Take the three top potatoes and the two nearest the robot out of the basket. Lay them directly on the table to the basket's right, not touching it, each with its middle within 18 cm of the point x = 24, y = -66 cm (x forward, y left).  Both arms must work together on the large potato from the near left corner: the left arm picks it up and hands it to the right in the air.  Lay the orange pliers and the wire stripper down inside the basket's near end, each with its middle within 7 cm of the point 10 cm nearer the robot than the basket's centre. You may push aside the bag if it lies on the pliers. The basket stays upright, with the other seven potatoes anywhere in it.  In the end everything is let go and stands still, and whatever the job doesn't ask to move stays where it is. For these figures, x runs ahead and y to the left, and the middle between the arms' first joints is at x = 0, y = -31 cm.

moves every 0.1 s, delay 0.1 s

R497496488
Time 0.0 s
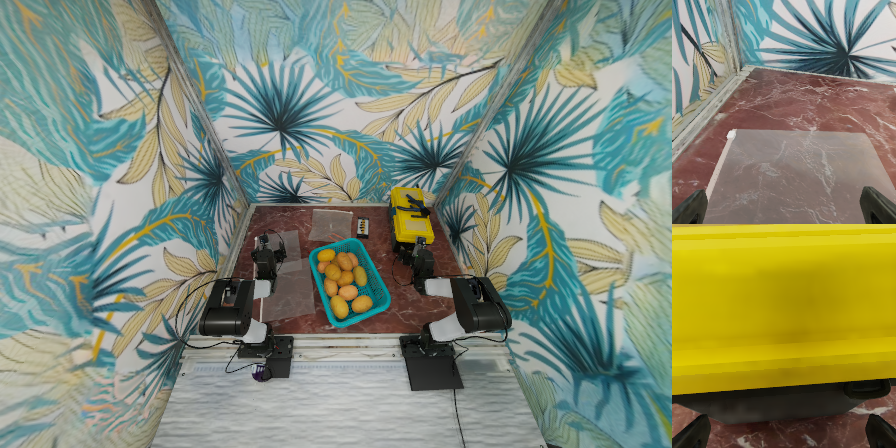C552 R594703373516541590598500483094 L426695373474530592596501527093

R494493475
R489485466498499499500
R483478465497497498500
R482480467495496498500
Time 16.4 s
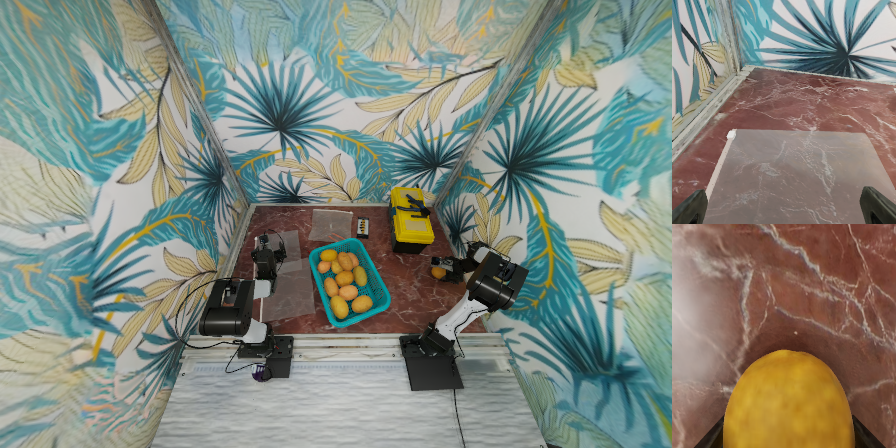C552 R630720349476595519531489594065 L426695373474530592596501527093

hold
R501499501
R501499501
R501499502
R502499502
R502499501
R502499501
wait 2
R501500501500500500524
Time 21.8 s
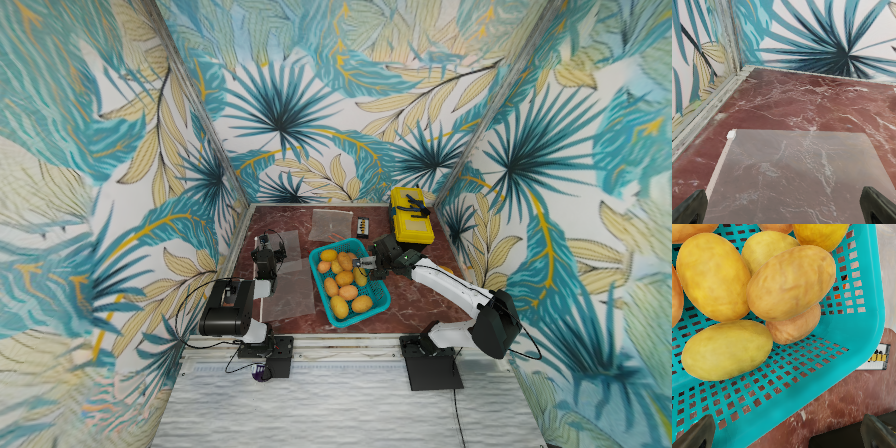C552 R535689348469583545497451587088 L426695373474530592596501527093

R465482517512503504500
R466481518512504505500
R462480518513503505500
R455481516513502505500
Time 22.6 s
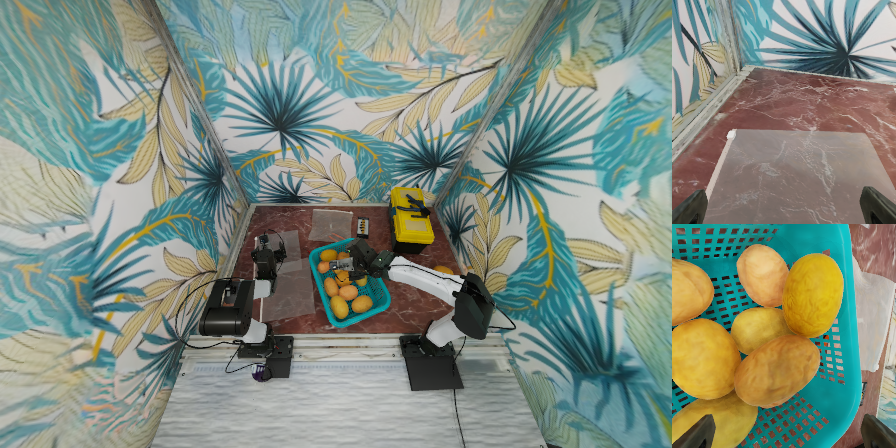C552 R514689349467580551491444582088 L426695373474530592596501527093

R474482513510503506500
R478483513509503506500
R480482513509504506500
R482482512509504506500
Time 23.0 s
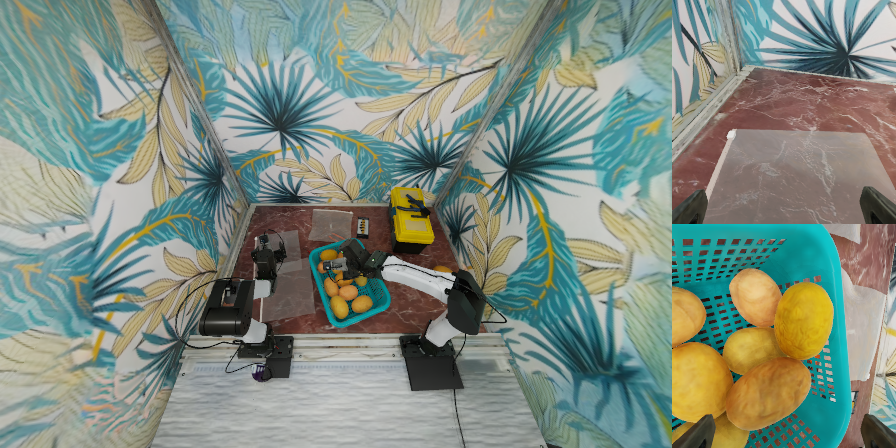C552 R509689350466578552490442581088 L426695373474530592596501527093

R481483512508503506500
R482483511508503506500
R482484512508503506500
R485484510508503506500
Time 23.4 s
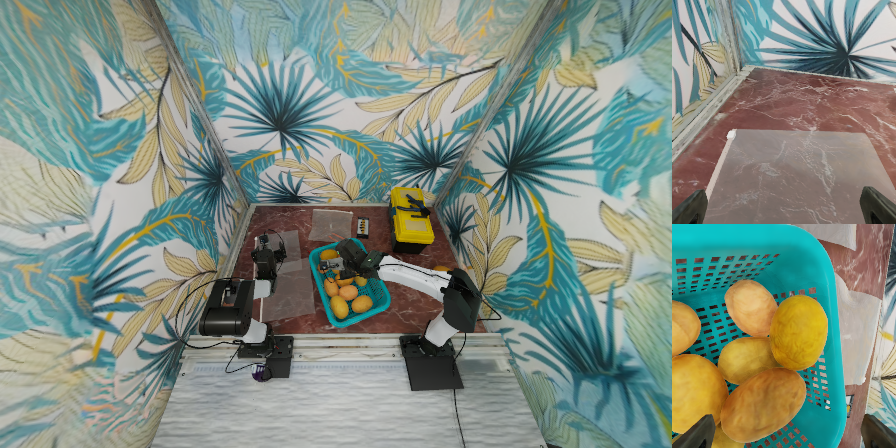C552 R506688350466578553490441580088 L426695373474530592596501527093

R488484511507503506500
R490483511507504506500
R490483511507504506500
R490484511507504506500
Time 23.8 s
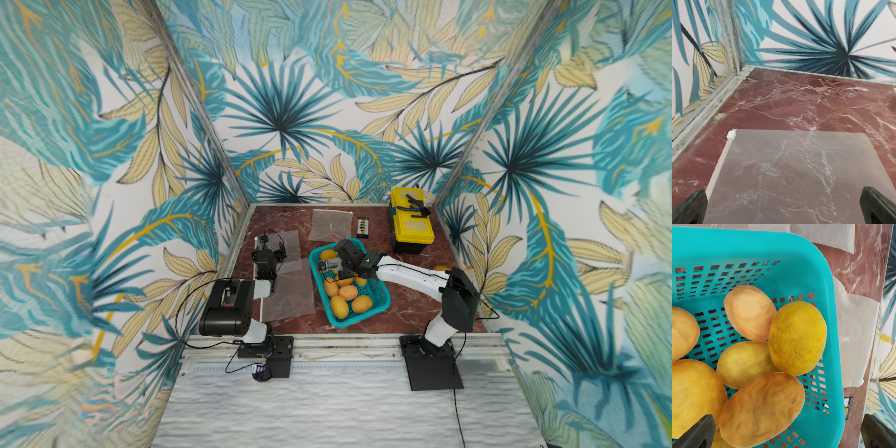C552 R506688350466577554490440579088 L426695373474530592596501527093

R491485510507503506500
R492486508506502505500
R494490506504502504500
R496493504502501503500
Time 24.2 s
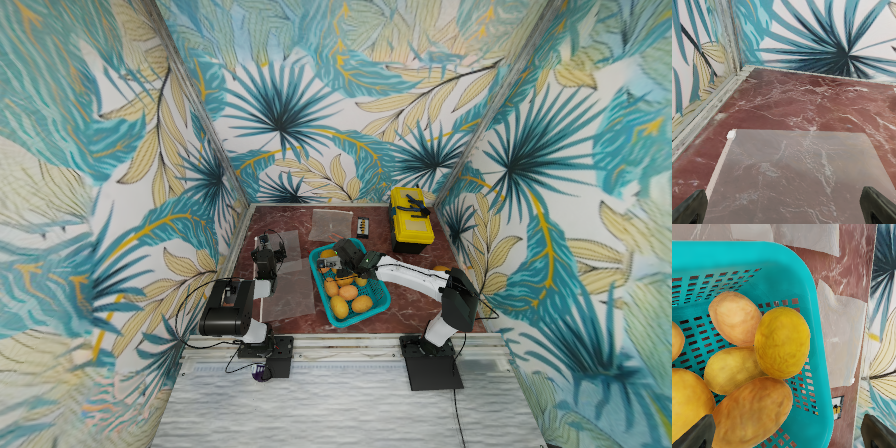C552 R504685353465573558494436577088 L426695373474530592596501527093

R498496502
hold
hold
hold
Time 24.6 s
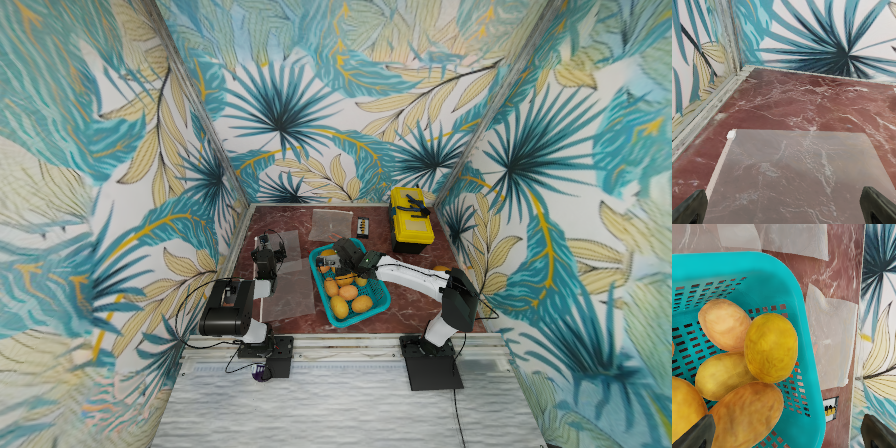C552 R503684353464572559496435576088 L426695373474530592596501527093

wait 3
R497515504499502499492
R493528508499504499492
R492533510498505499495
R491534514499505500500
R491527515500504501500
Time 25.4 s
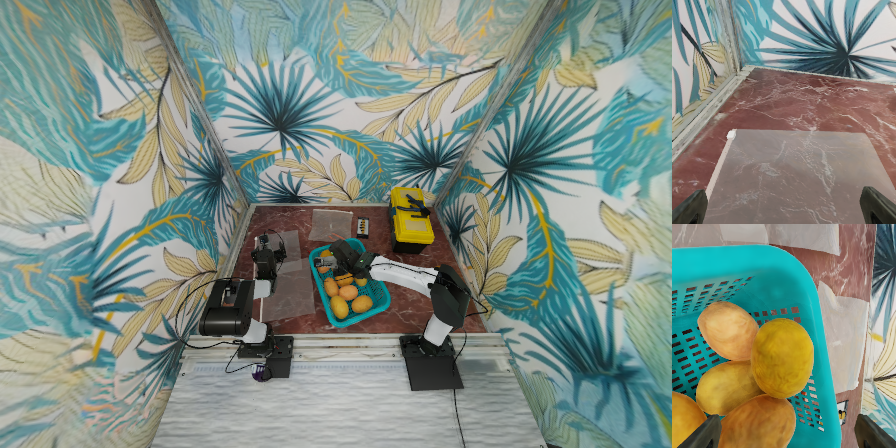C552 R501693355467574558496437578080 L426695373474530592596501527093

R492523517501504501500
R495515514501503501500
R495510514502502501500
R495505515502502502500
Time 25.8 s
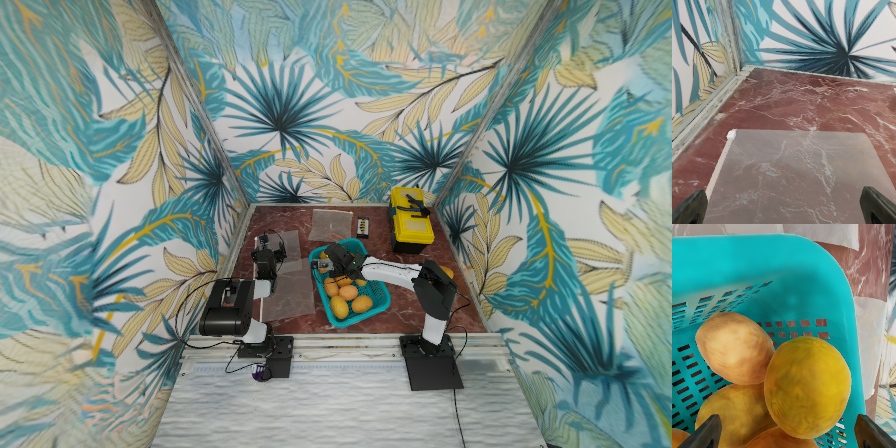C552 R498701357468575558497438578080 L426695373474530592596501527093

R495506516502502502500
R497508514
R498508511
R498507510
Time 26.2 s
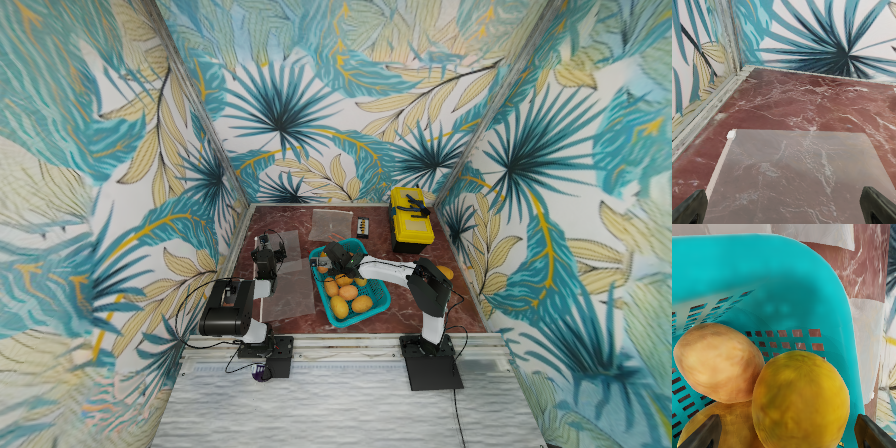C552 R496702360467573559499437578080 L426695373474530592596501527093

R498506510
R498507510
R499507508
R500505506
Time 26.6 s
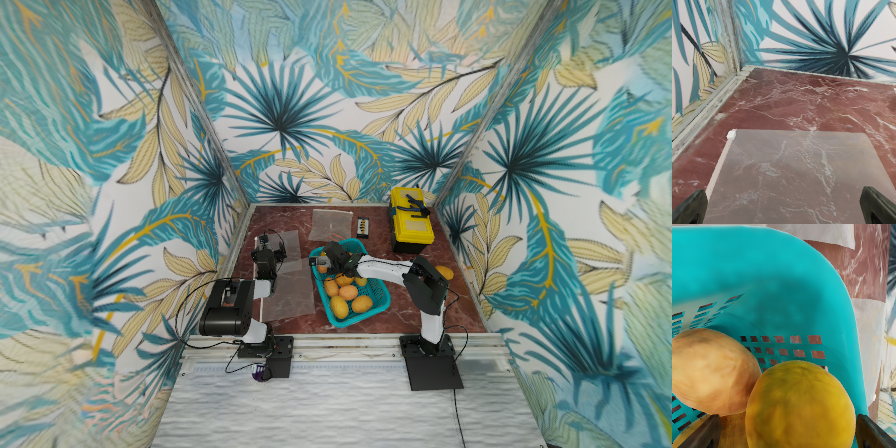C552 R495704362467573560500436577080 L426695373474530592596501527093

R500505505
R500504505
R500504505
R500504505
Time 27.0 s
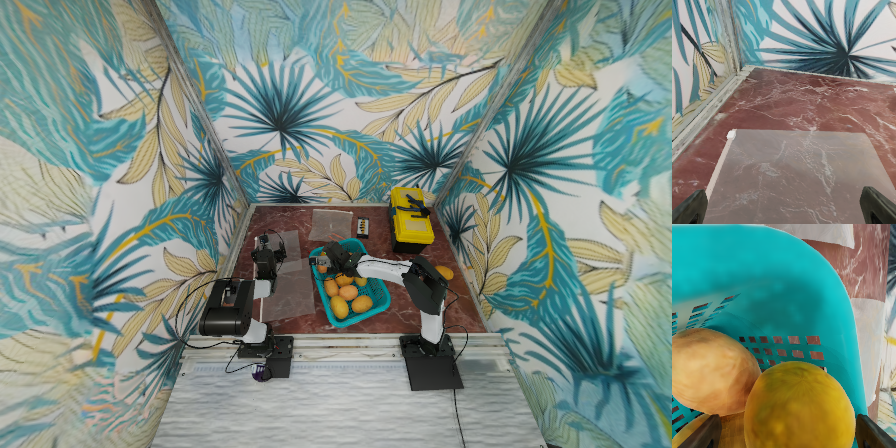C552 R495704363467573560500436577080 L426695373474530592596501527093

R500504504
R500504504
R501504504
R501504504500500499460
R500504504500500499460
R501504502500500499460
R501505499499499499460
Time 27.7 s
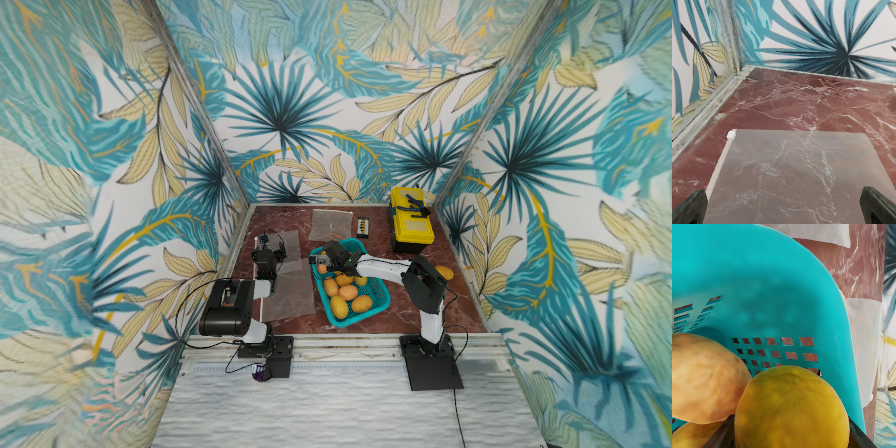C552 R495704364467572561501436576058 L426695373474530592596501527093

R501505499499499499460
R501505499499499499460
R501504499
R501504499
R501504499
R501504499
R501504499
R501505499
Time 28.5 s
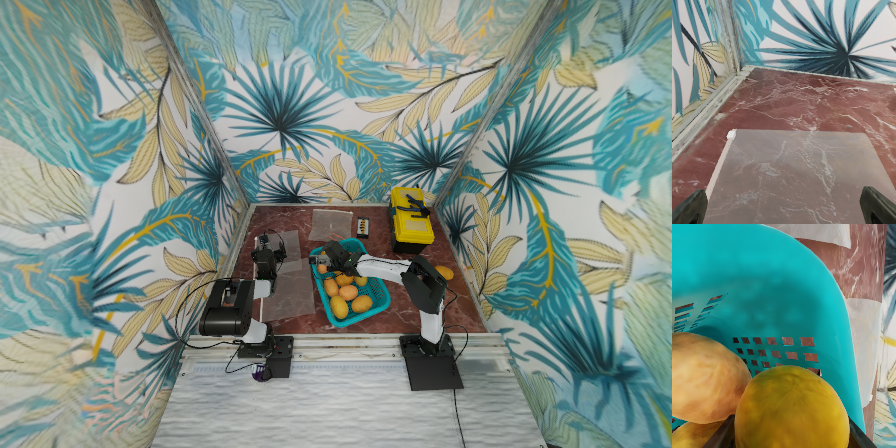C552 R495704364467572561500435576058 L426695373474530592596501527093

R501504499
R501504499
R501490499498504501490
R502476499496507502490
R510457496494514505490
R519440493493520508490
R533443489493522509490
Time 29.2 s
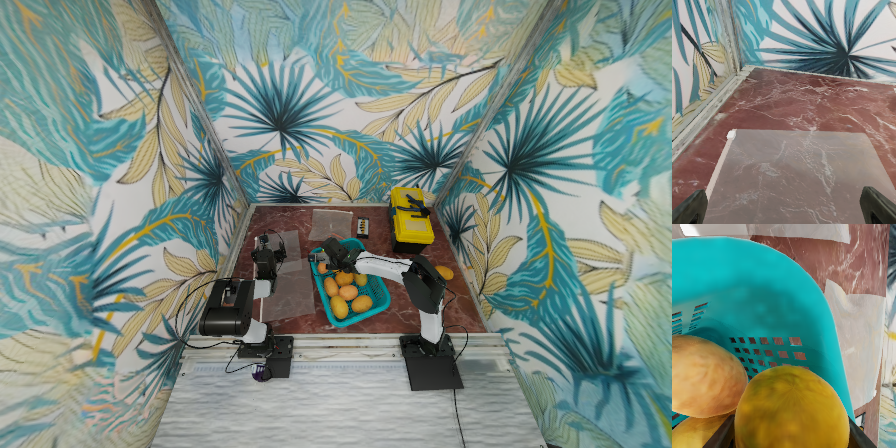C552 R495701364471575559505440580058 L426695373474530592596501527093

R545447486495522510490
R551455484496521509490
R555468484496520508490
R555479483496519506490
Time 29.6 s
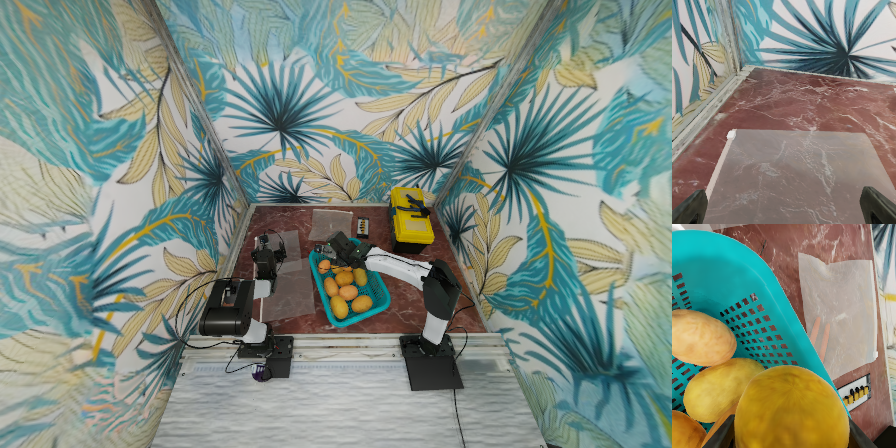C552 R507689360476578558526447581058 L426695373474530592596501527093

R554484482496518506490
R541483486498514505490
R540480487499514506490
R542480486500514507490
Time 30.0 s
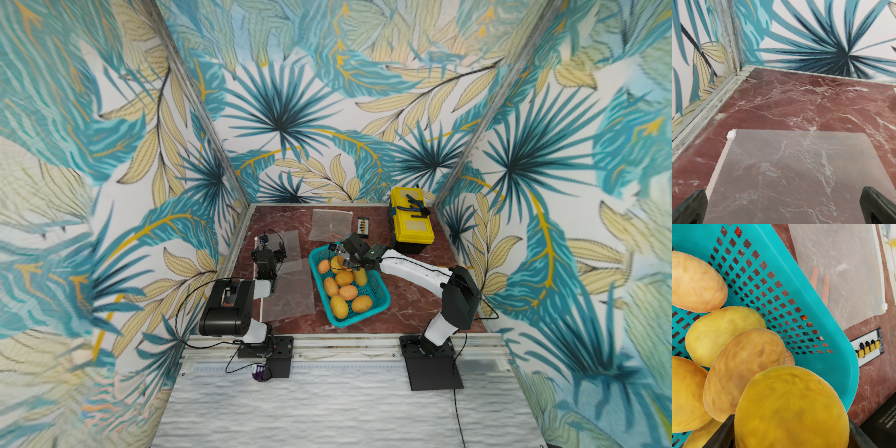C552 R520689357482580557538453579058 L426695373474530592596501527093

R549482483499515507490
R540482485499512506490
R537483485499512507490
R539487484498512507490
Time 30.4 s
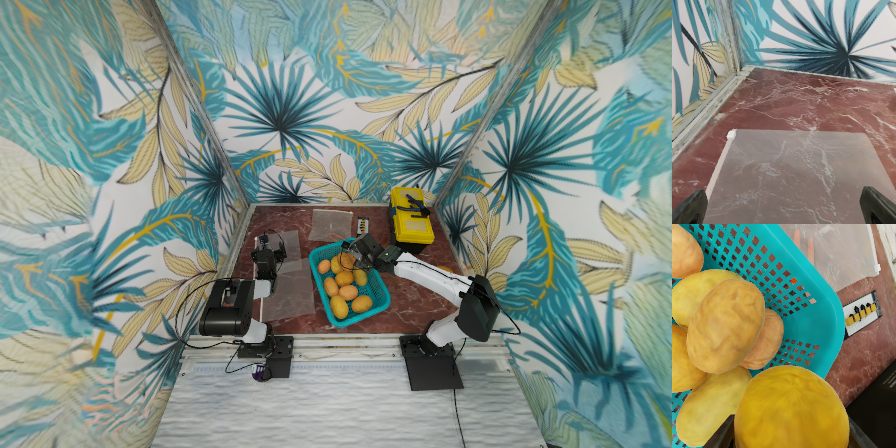C552 R531687354486581557549456575058 L426695373474530592596501527093

R547491480497514507490
R538489483498512506490
R536489483498511506490
R537492482497511506490
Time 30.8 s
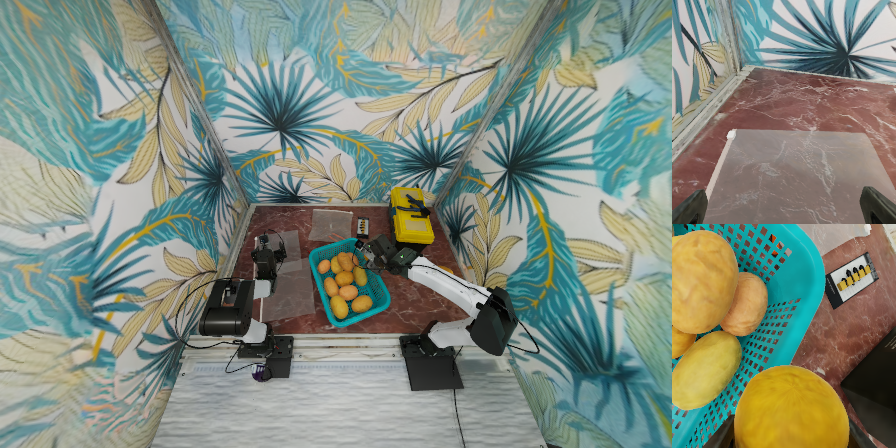C552 R544685350489582556560461570058 L426695373474530592596501527093

R545495479496513506490
R537494482498511505490
R535494481498510506490
R537497481497511506490
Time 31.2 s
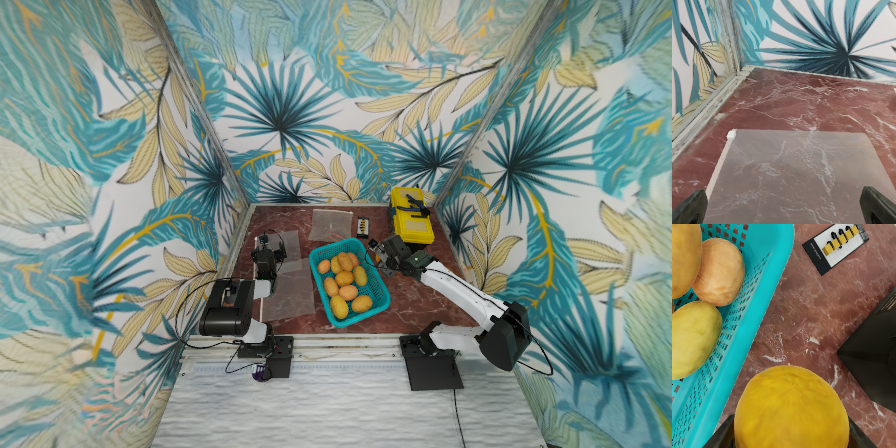C552 R555685347492584554570466563058 L426695373474530592596501527093

R543499479496513506490
R534498481497510505490
R532499480497509505490
R534501479497509505490
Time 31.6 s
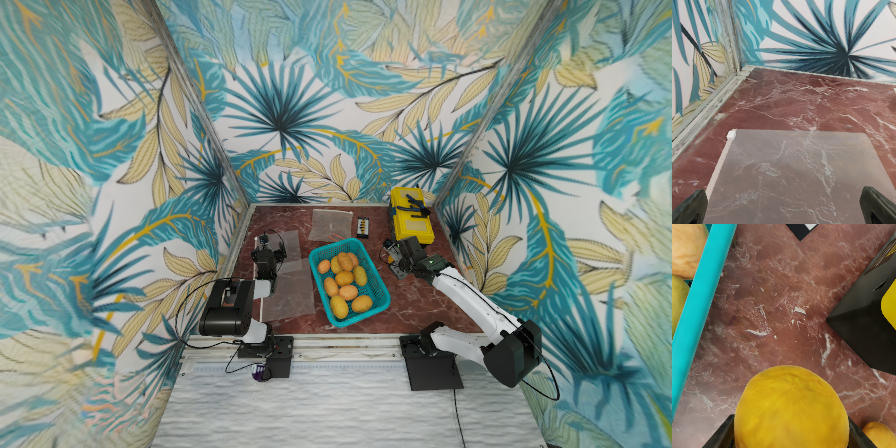C552 R567686344495586551579472555058 L426695373474530592596501527093

R540503477496511505490
R531501480497508504490
R528502480497506504490
R530505480496506505490
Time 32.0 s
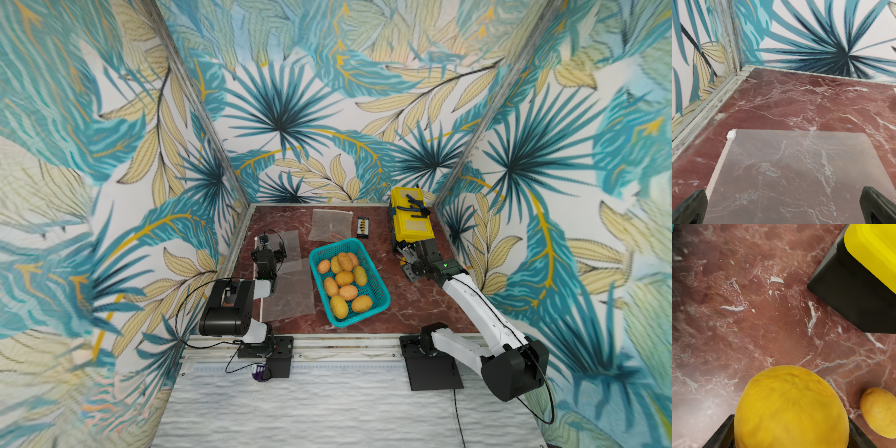C552 R580687340498587549587477544058 L426695373474530592596501527093

R536507477496508505490
R526504480497505504490
R523504480497504504490
R525505480497504505490
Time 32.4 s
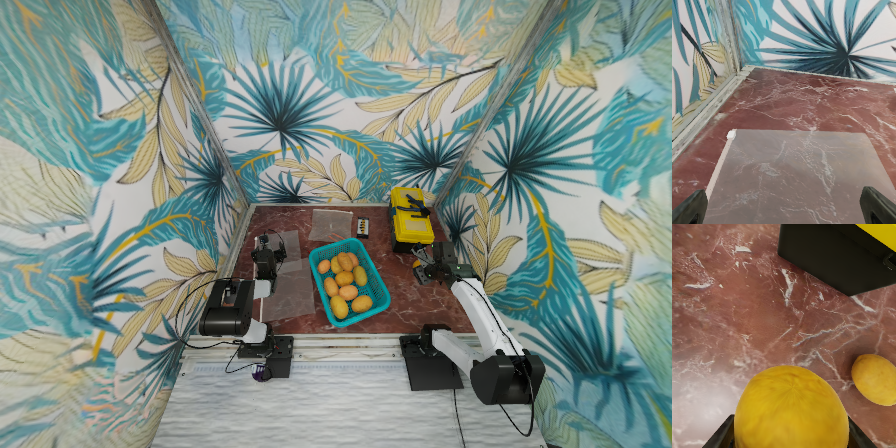C552 R591689337501589545592482534058 L426695373474530592596501527093

R533507478496507505490
R522505480497504504490
R519505482498502505490
R521506482497503506490
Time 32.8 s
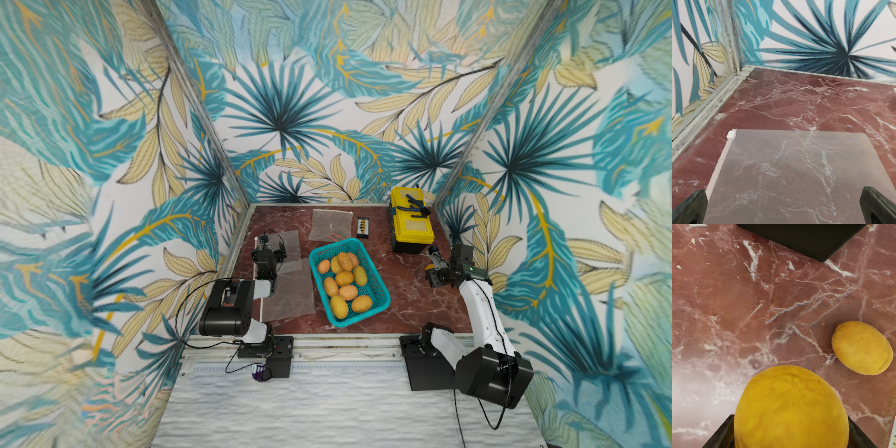C552 R604690333503591542596486524058 L426695373474530592596501527093

R529509480496506506490
R518507483496503505490
R516505485497502505490
R520504486498504506490
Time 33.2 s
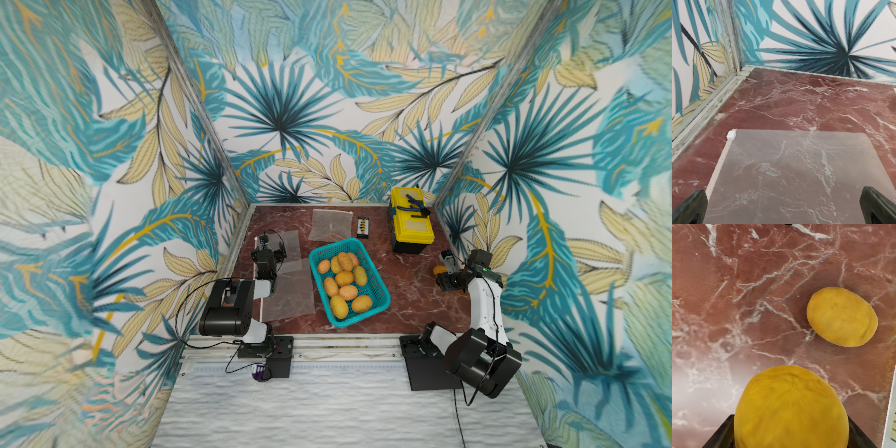C552 R615694328503593537599492514058 L426695373474530592596501527093

R528504485497508506490
R519500490499505504490
R515504493500502503490
R516511493501502503490
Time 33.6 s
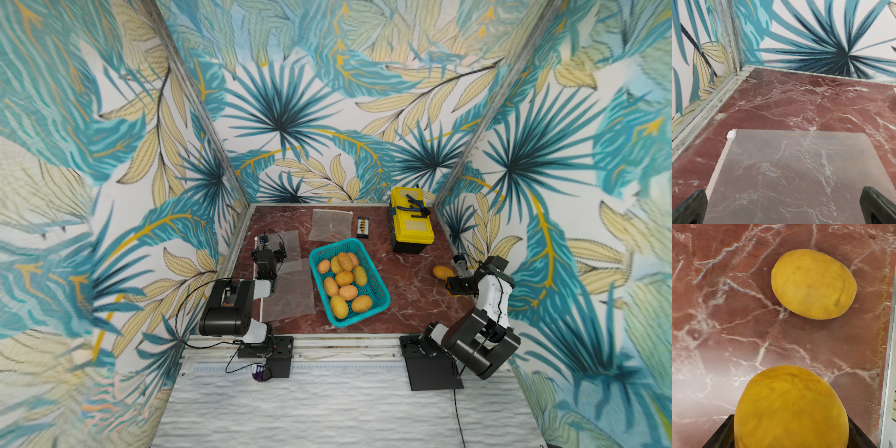C552 R624698324502595532600497503058 L426695373474530592596501527093

R520516494501504504490
R513523496501502502490
R502525500
R494525501503497501490
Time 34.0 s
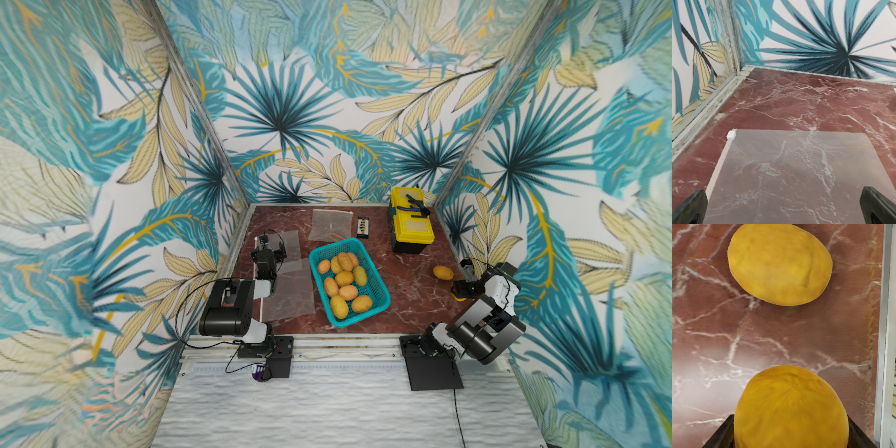C552 R632705321501596529600500497058 L426695373474530592596501527093

R494521502503497501490
R495515503504498500490
R495511503504498500490
R495508503503498500490
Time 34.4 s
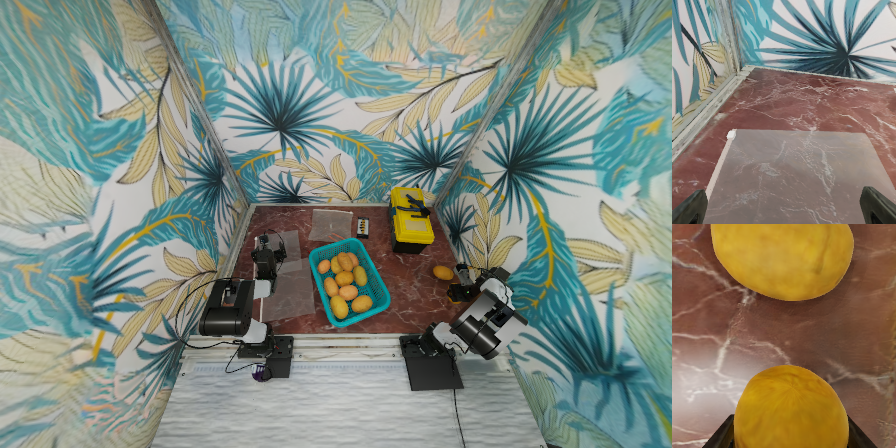C552 R632713321501596530600500498058 L426695373474530592596501527093

R494507502503498501490
R493507501502499501490
R491507500
R491507500
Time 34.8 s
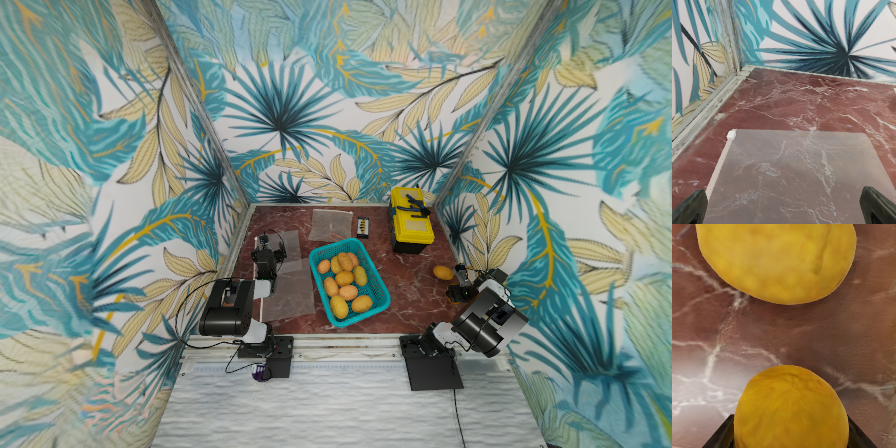C552 R632716322502595530600499499058 L426695373474530592596501527093

R492506499
R492504499
R491501499
R491499499
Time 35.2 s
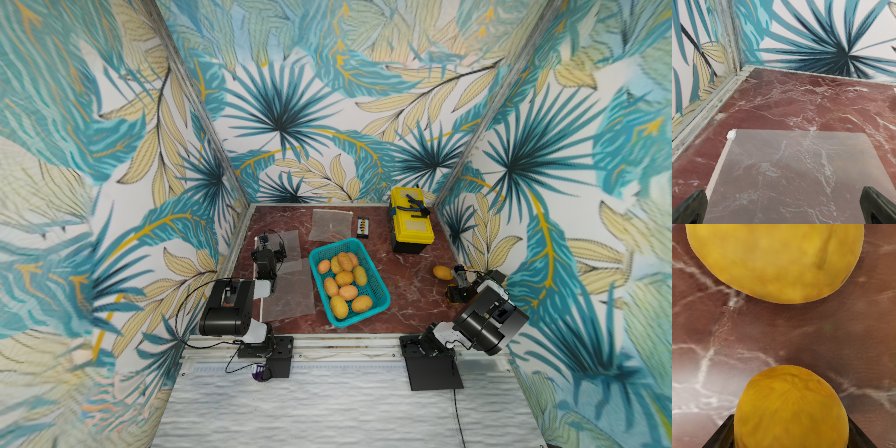C552 R633718322502595531600498499058 L426695373474530592596501527093

R490499499
R490499498501499503490
R490499498501499503490
R491499498
R490499498
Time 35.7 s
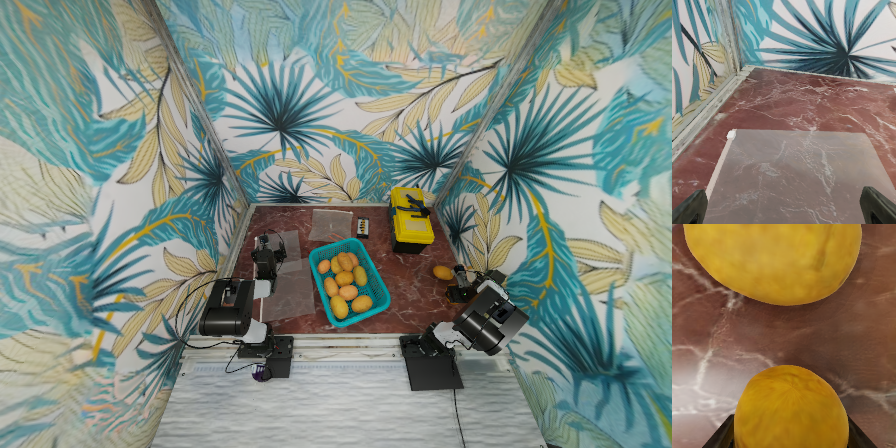C552 R632718322502595531600498499058 L426695373474530592596501527093

R492499498
R494500498
R497500498
hold
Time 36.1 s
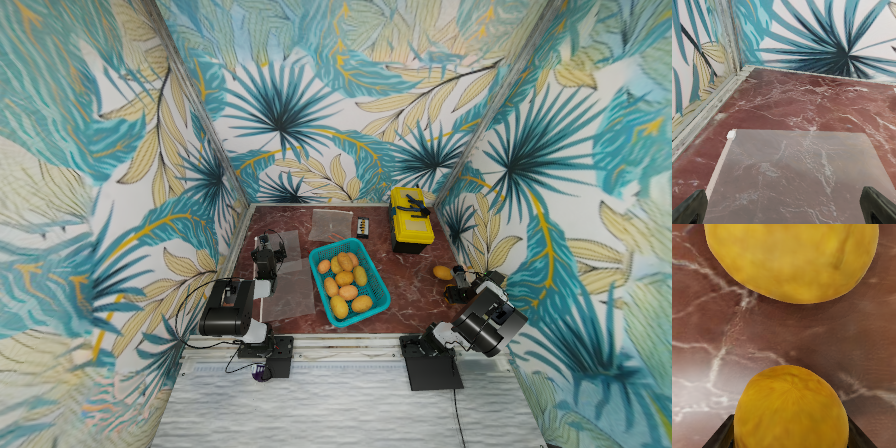C552 R630718322500595532600500499058 L426695373474530592596501527093

hold
hold
hold
hold
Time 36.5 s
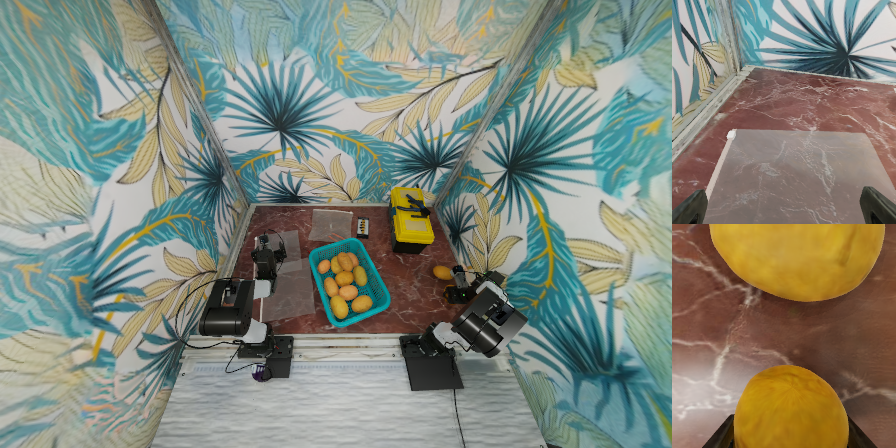C552 R630718322499595532600501499058 L426695373474530592596501527093

R502500500500500499524
R502500500500500499524
R501500500500500499521
R501500500
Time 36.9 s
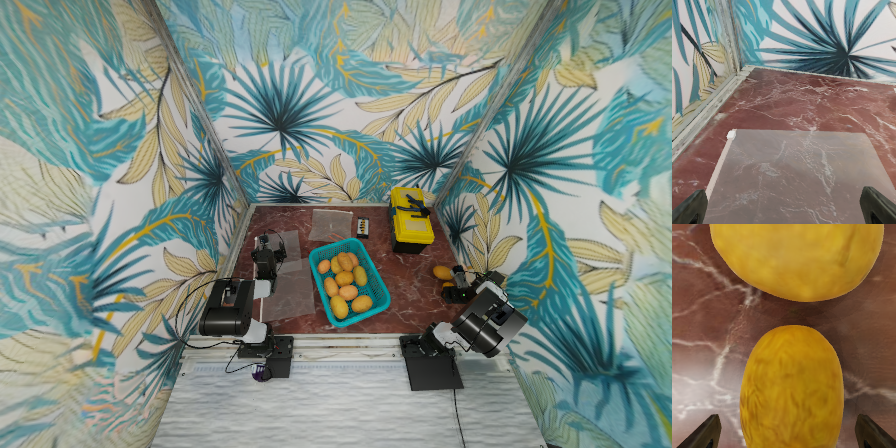C552 R630717322499595532600501499081 L426695373474530592596501527093

hold
hold
R501487497499499499500
R501473495
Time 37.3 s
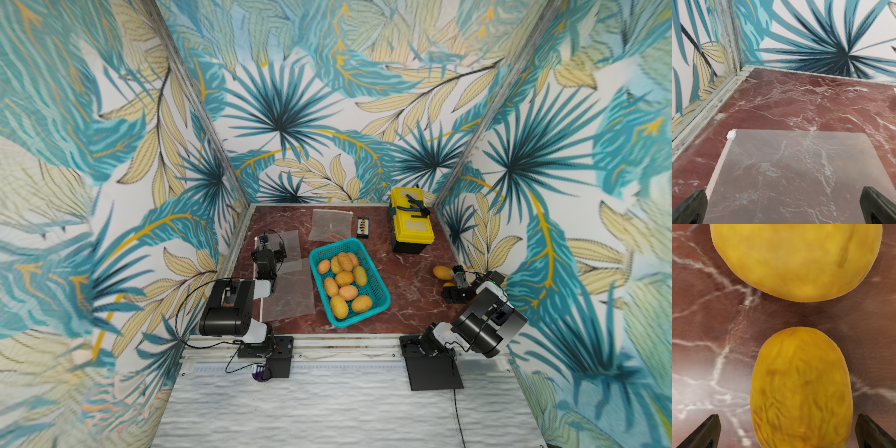C552 R630717322499595532600501499081 L426695373474530592596501527093

R491454496499496499500
R482441498498494499500
R467454500497494501500
R456472501494495503500
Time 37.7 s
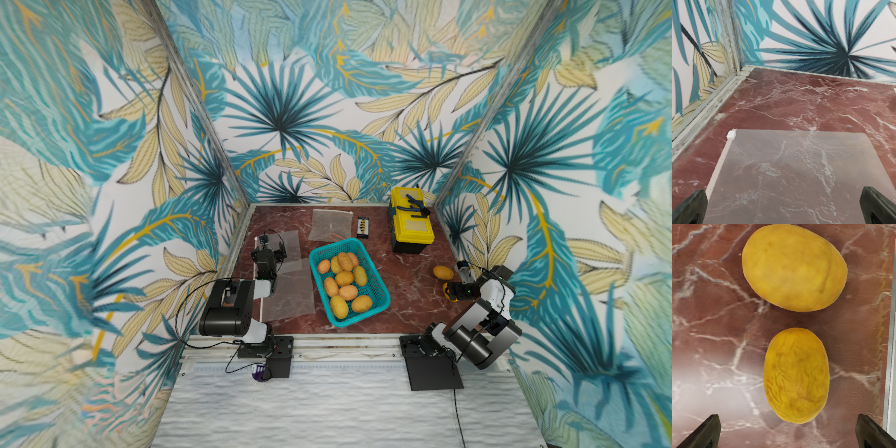C552 R628703323502594535600497503081 L426695373474530592596501527093

R452489500493497504500
R468494498493501503500
R472494501495503501500
R471493505496503500500
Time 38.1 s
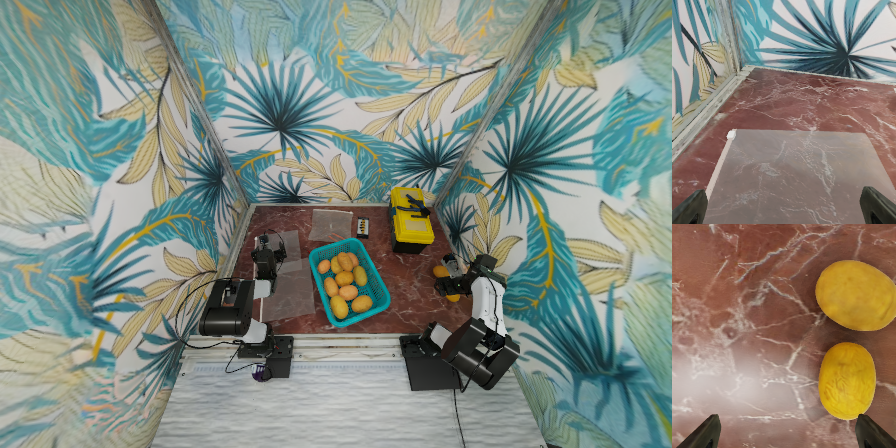C552 R613697325497595531599500511081 L426695373474530592596501527093

R464491510497501500500
R476492507498504499500
R477491508498505499500
R475489511498505498500
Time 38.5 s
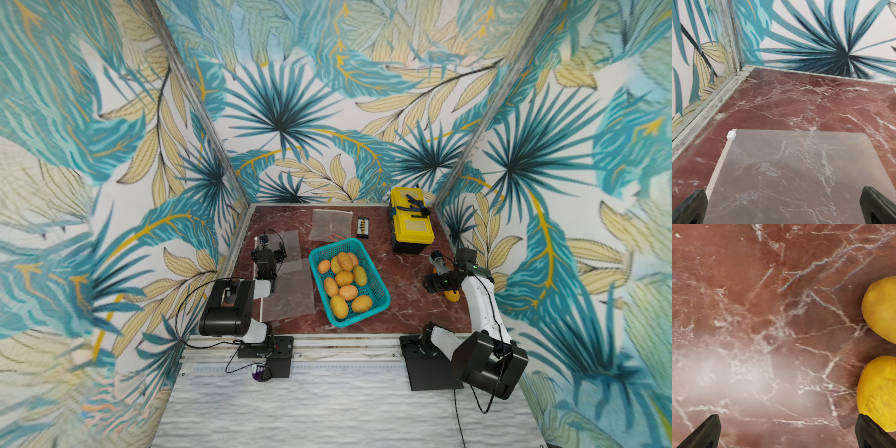C552 R602697327494596528599501515081 L426695373474530592596501527093

R466486514499502498500
R478488512500504498500
R479490511499505498500
R475491513498505498500
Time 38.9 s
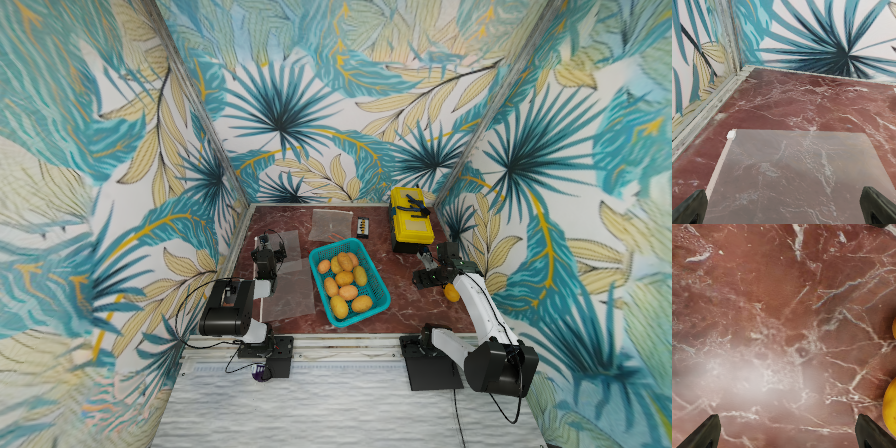C552 R591694330493596528598501519081 L426695373474530592596501527093

R466489516498503498500
R476491514500504498500
R478491513500505498500
R475491514500504497500
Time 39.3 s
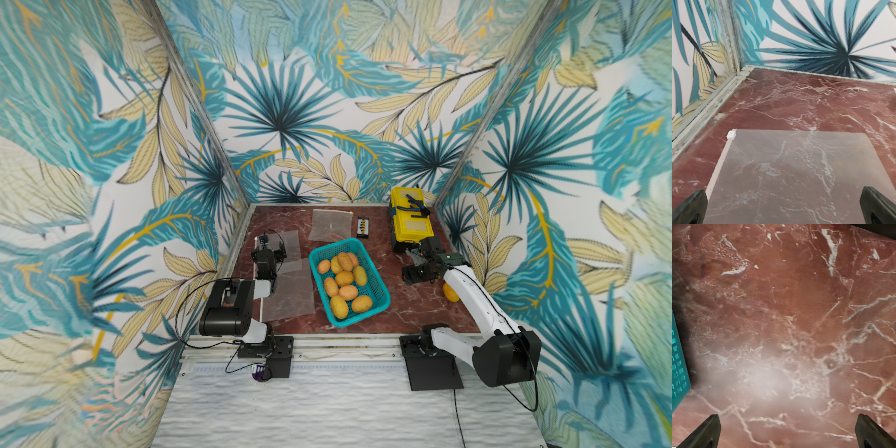C552 R580692333493596525598502520081 L426695373474530592596501527093

R465489518500502498500
R474492516501503498500
R475493515501504498500
R472492516501503497500
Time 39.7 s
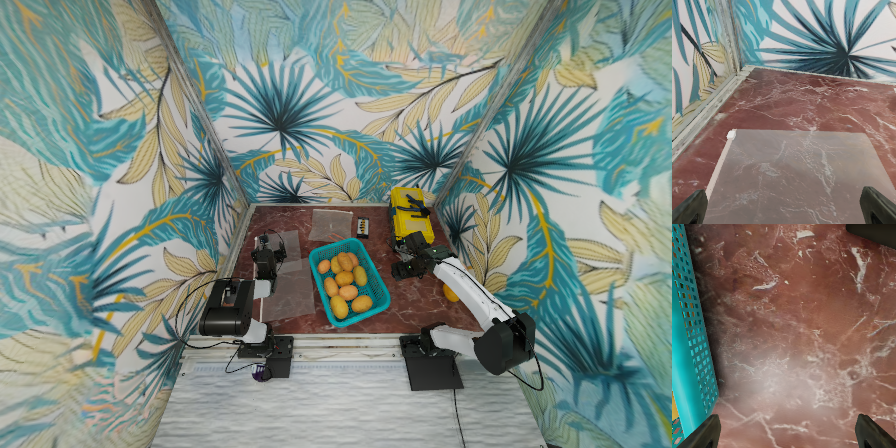C552 R569690336492597524597502523081 L426695373474530592596501527093

R463491519501501497500
R474493516501502498500
R475494515501503498500
R472494516501502497500
